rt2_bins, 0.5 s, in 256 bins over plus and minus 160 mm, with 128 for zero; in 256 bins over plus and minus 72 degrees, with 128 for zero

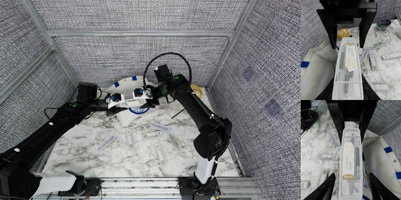R 355 -7 288, 5 77 -63, 91 22 34, 66. L 335 78 283, 36 -82 -44, -91 -21 -35, 40. Camera -58 -56 795, 64 0 -77, -1 -100 0

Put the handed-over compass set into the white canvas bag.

0 147 78 129 129 127 122 57 132 174 141 122 143 144 255
